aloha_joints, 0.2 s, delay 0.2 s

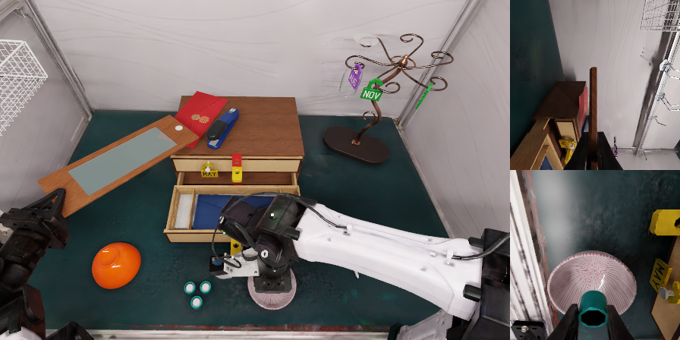R joints 59 96 73 -67 -1 -31, 149 -51 100, 0 1 -100, 100 2 0, 25. L joints 37 32 13 14 41 -84, 265 364 221, 99 -7 -7, 6 -5 100, 6. Camera -20 -4 688, 61 -3 -79, 0 -100 3
[0.648, 0.550, 0.235, 0.240, 0.723, -1.469, 0.06, 1.035, 1.668, 1.276, -1.174, -0.014, -0.545, 0.27]

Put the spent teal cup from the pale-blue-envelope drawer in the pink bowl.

[0.648, 0.550, 0.235, 0.240, 0.723, -1.469, 0.00, 1.040, 1.673, 1.270, -1.170, -0.007, -0.539, 0.16]
